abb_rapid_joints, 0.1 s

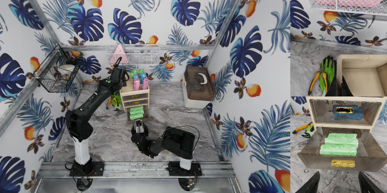R joints 67 105 32 46 53 19, 270 -10 72, 94 19 -29, 21 -98 3, 67. L joints -28 115 116 -42 -30 -24, 521 129 274, 81 15 -57, 18 -98 -1, 8. Camera -116 -58 886, 62 0 -78, 0 -100 0
T_ROB_R: MoveAbsJ [67.2,104.8,32.2,46.3,52.6,19.2], vmax, fine, tool0;
T_ROB_R: g_MoveTo 67.1;
T_ROB_L: MoveAbsJ [-27.7,115.0,116.3,-41.7,-30.4,-23.8], vmax, fine, tool0;
T_ROB_L: g_MoveTo 8.0;

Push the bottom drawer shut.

T_ROB_R: MoveAbsJ [67.2,104.8,31.7,47.1,54.4,20.3], vmax, fine, tool0;
T_ROB_R: g_MoveTo 67.5;
T_ROB_L: g_MoveTo 0.0;
